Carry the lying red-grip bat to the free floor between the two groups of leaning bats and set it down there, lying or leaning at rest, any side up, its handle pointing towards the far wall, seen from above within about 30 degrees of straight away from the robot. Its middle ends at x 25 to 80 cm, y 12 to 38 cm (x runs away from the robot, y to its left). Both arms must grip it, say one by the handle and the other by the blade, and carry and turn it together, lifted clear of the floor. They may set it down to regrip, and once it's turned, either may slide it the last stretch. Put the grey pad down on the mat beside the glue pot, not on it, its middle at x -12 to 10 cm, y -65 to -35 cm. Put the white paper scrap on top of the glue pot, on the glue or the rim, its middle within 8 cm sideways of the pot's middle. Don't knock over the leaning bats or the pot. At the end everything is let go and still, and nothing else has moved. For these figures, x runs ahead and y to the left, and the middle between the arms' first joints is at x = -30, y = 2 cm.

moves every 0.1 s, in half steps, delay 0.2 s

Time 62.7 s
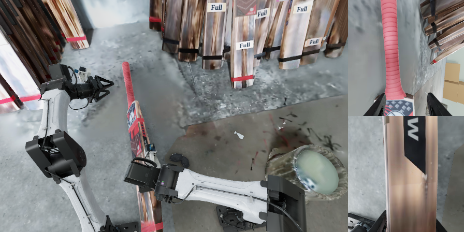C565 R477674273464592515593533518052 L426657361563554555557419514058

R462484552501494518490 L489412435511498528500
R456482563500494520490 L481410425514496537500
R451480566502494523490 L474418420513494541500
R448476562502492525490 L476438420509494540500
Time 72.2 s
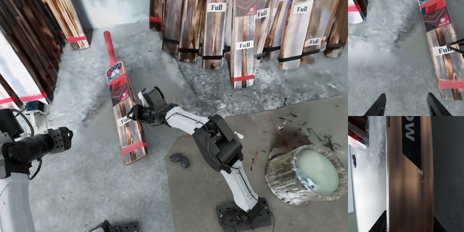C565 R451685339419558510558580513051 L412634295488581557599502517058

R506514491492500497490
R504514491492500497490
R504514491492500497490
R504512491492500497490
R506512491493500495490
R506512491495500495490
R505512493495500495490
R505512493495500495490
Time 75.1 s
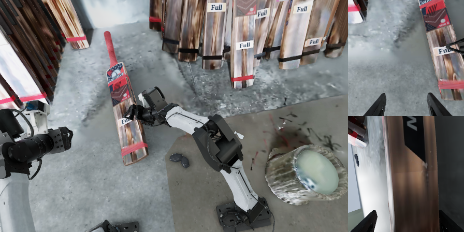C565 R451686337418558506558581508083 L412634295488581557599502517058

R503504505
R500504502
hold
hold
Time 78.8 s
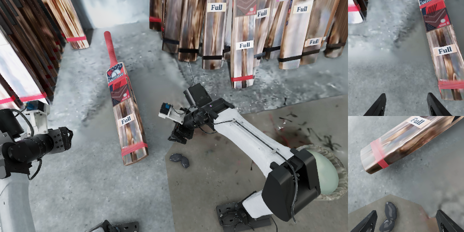C565 R497662310443582499522517596083 L412634295488581557599502517058

R543542443513468476500
R537546452506474479500
R534546457502478480500
R526530470499486486500
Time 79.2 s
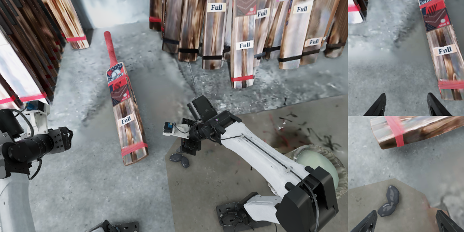C565 R503667301451587499506504600083 L412634295488581557599502517058

R519524473498488487500
R517522475496490489500
R517524473494492489500
R517522475494492489500
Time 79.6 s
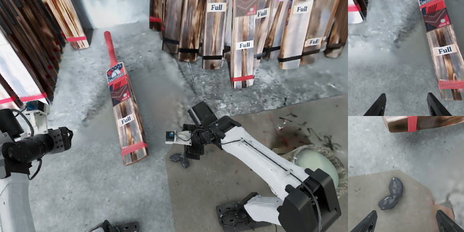C565 R505670298455589499499501600083 L412634295488581557599502517058

R517522475494492489500
R517520473494492491500
R517520473492494490500
R512516478493496493500
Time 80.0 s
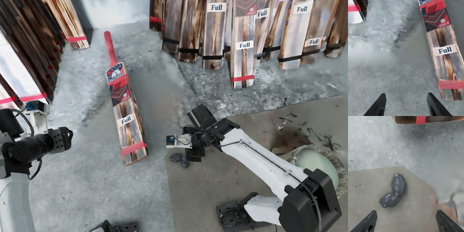C565 R507672297458591498495500600083 L412634295488581557599502517058

R509512481493498493500
R509508483493498495500
R509508485493500495500
R509508485493500495500
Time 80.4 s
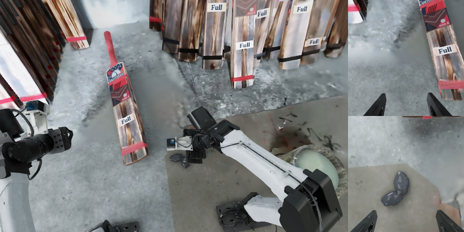C565 R507674295459591497494500600083 L412634295488581557599502517058

R509508485491500494500
R506506487493500495500
R506506489492500497500
R503504492494500497500
R503504494
R500504498
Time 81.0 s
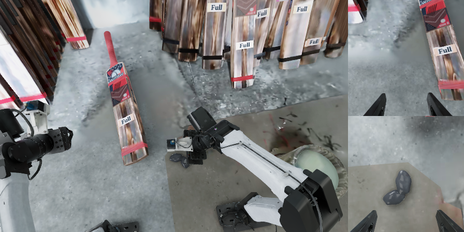C565 R508674294460592496493502600083 L412634295488581557599502517058

hold
hold
hold
hold
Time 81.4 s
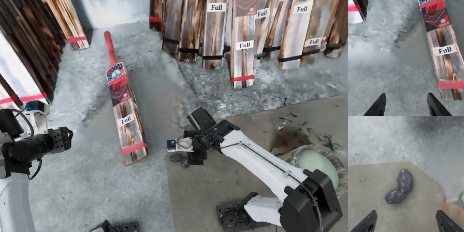C565 R508674294461592495493503600083 L412634295488581557599502517058

hold
hold
hold
R490518498500498502483
R484540497500498502483
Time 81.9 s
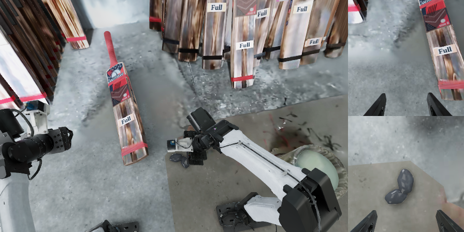C565 R508675294461592494493503600083 L412634295488581557599502517058

R477562494498496502491
R475572491497496504500
R476552500
R475540504501500506500
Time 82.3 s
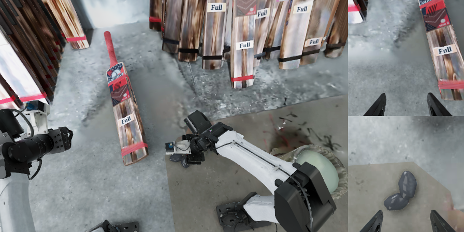C565 R506683292463592491490506599067 L412634295488581557599502517058

R472530507503502507500
R477528502501502506500
R484528497
R486524499
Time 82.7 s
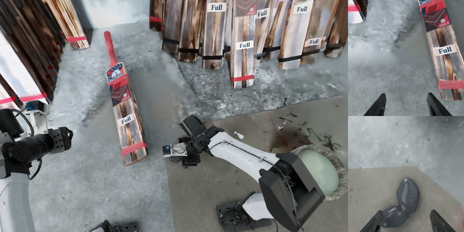C565 R503689292462592491489505599067 L412634295488581557599502517058

R486522499
R486522498
R489522496
R491518496
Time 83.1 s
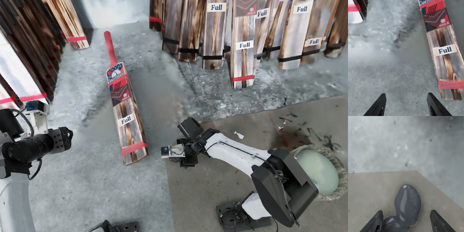C565 R501692293461592492489505599067 L412634295488581557599502517058

R492516497
R492516497
R495514495
R499512496
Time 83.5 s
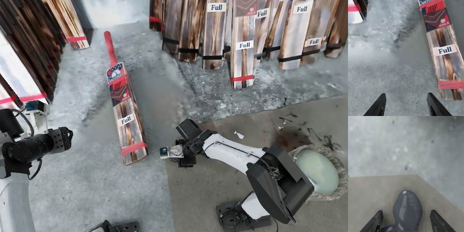C565 R500694293461592492489504599067 L412634295488581557599502517058

R501510494
R503510494
R503510492
R503510492
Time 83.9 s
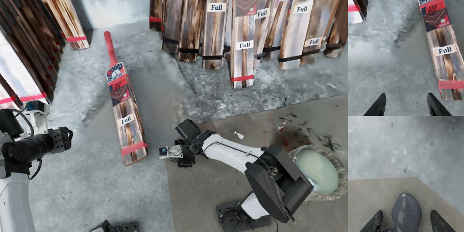C565 R500694293460591492490504599067 L412634295488581557599502517058

R505510495
R507510495
R507510495
R507510495
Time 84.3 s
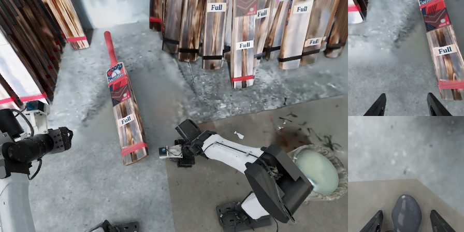C565 R499694293458591492490504599067 L412634295488581557599502517058

R509510496
R509510496
R509510496
R504504499501500494460
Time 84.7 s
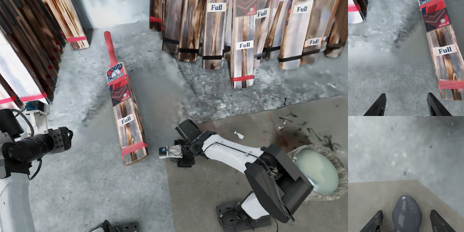C565 R499694293458590492490505599067 L412634295488581557599502517058

R500500502501500494460
R499500506501500494460
R502498511503502494470
R502498511503502494471
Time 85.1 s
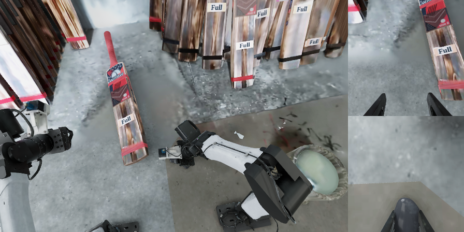C565 R498694291458590490489506599030 L412634295488581557599502517058

R502498511503502494471
R502498511503500494490
R502498511503500494490
R502500511
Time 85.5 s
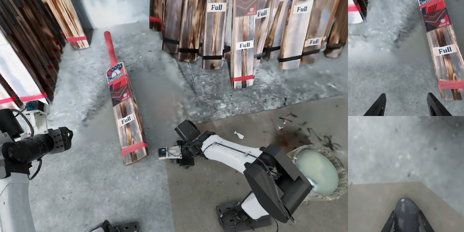C565 R498694291458590490490507599030 L412634295488581557599502517059

R503498507
R501498506
R501500504
hold
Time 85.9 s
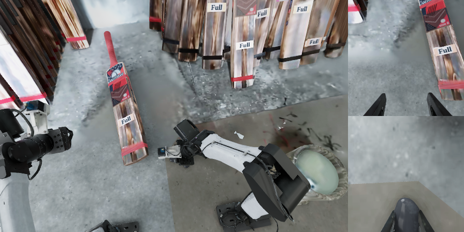C565 R498694292460591490490506599030 L412634295488581557599502517058

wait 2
R500486502504502503490
R499474504505504505490
R501446506510508510490
R501416506516510515490
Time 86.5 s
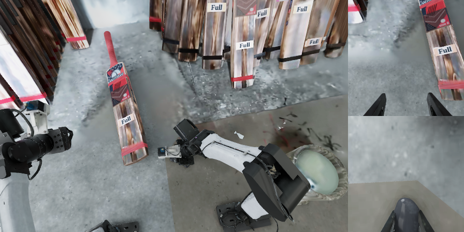C565 R499694293461592492491505599030 L412634295488581557599502517058

R506380499518516522490
R514362492518522524490
R544380492511532518490
R572406495502542511490
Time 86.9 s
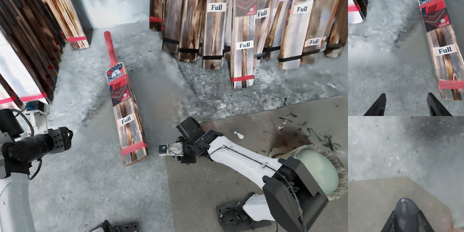C565 R500679294455589505497492600030 L412634295488581557599502517058

R588458508493544503490
R591494516488540498490
R586518518486534498490
R553514508492522501490
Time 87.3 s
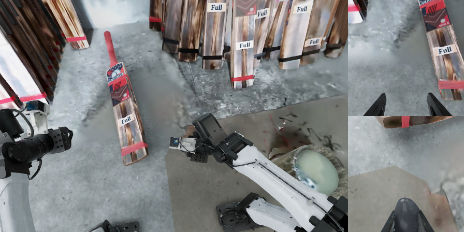C565 R513668297456588517518490598030 L412634295488581557599502517059

R548508513495518503490
R551504521499518506490
R565504532501522506490
R545502520501514508490
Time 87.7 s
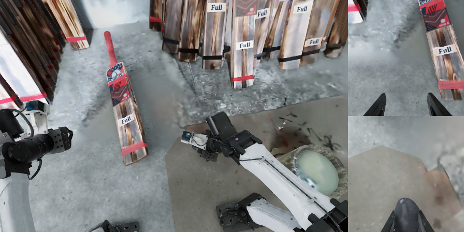C565 R524672302463591519532494595030 L412634295488581557599502517059

R539498519503510509490
R544498524504512509490
R561500531504518511490
R541498522504512511490
